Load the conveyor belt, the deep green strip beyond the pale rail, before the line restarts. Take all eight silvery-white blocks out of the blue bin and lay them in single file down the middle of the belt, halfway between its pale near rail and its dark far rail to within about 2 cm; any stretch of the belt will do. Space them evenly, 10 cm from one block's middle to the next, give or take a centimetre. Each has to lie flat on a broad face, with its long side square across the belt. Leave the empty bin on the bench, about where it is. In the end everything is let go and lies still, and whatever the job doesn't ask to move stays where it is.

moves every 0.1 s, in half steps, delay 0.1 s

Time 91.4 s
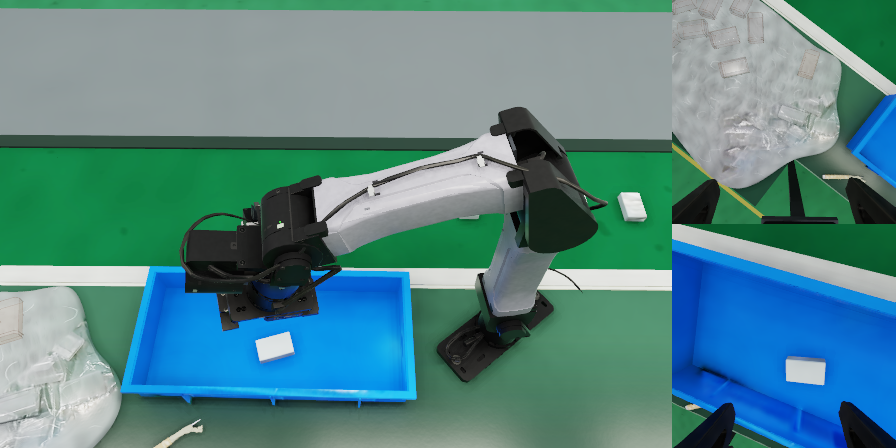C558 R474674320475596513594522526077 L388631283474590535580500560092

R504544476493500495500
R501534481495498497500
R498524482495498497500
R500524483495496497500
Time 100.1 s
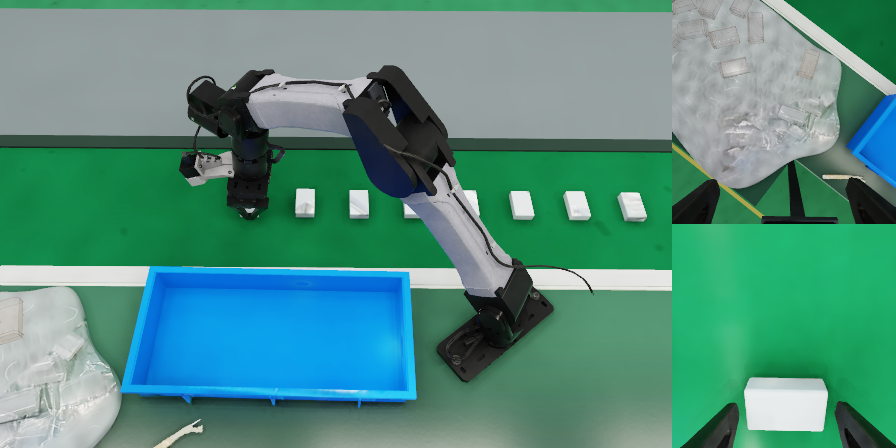C558 R462700386487599499502501600071 L388631283474590535580500560092

hold
R502468501
R504436501
R541396483499500487510
R578364462497500473510
R597358448498500472516
R599354442502500477511
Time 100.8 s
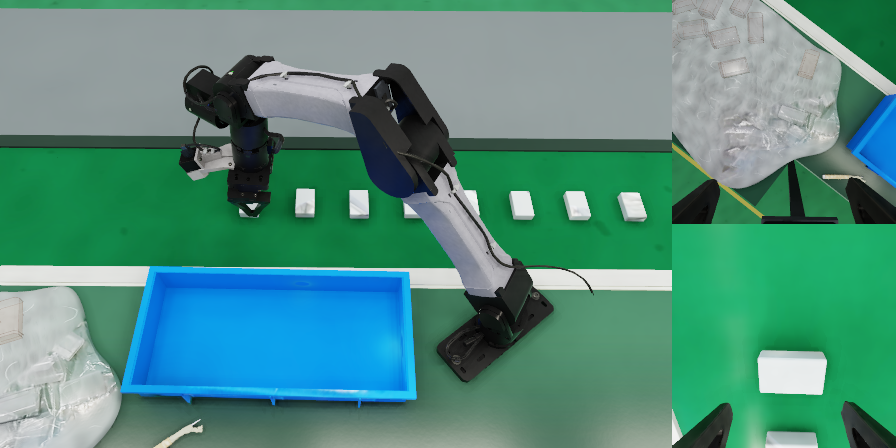C558 R468690383496600496502504600086 L388631283474590535580500560092

R580372451505500486506
R560398459506500492500
R542436468505500493500
R529460476502500494500
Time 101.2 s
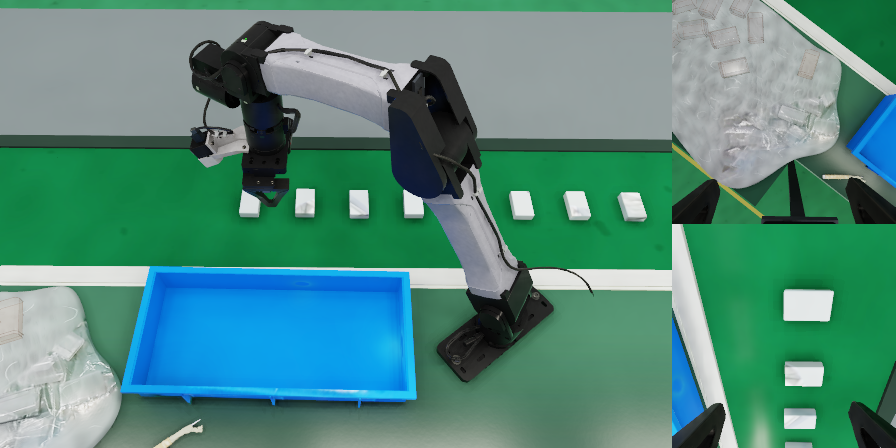C558 R475676379499600498502502600091 L388631283474590535580500560092

R523470482
R520472482
R519472484
R518472485
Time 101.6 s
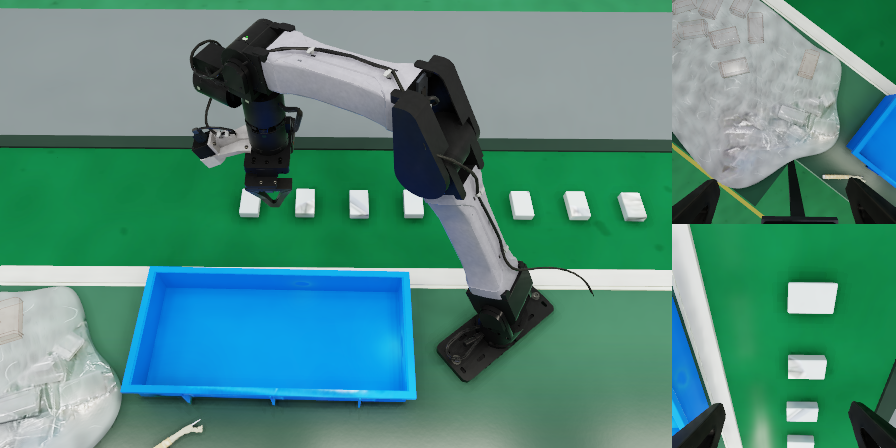C558 R476675379501600498502502600091 L388631283474590535580500560092

R515472486
R511478491
R506488495
hold
